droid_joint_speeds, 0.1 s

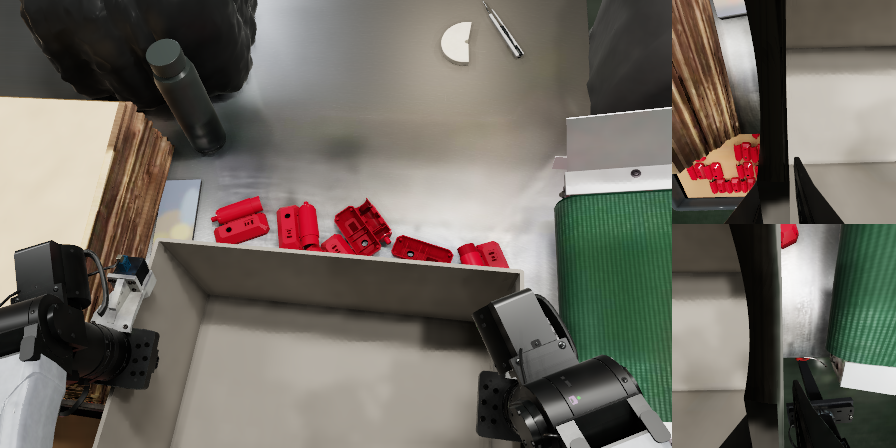R joints 22 85 74 -72 4 27, 264 -138 161, 14 -1 -99, -10 -99 0, 23. L joints 18 94 83 -72 4 23, 308 319 161, 14 -2 -99, -10 -99 1, 23. Camera 161 -5 849, 44 11 -89, 4 -99 -10

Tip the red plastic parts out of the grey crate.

[0.16, -0.21, 0.19, -0.17, 0.20, 0.12, 0.60, 0.08, -0.27, 0.08, -0.08, 0.09, 0.02, 0.60]
